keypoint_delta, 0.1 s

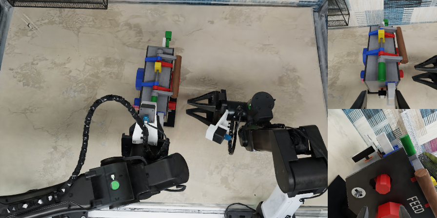R 86 844 273, -100 0 10, 5 -87 48, 37. L -28 720 198, 9 48 87, 99 1 -11, 30. Camera 1002, 1 95 30, 100 -1 0

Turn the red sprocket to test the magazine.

done
